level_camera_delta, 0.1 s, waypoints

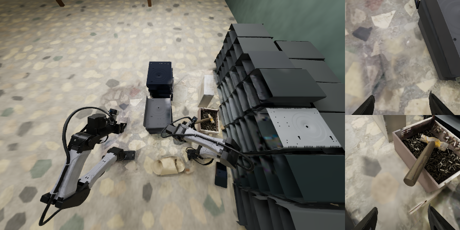R 139 699 222, 48 66 58, 77 0 -63, 63. L -350 627 215, 14 79 60, 98 -1 -21, 68. Camera 853, 1 91 41, 100 -1 0

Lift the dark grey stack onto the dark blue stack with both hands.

R493502489500489499501 L507513490504497499499
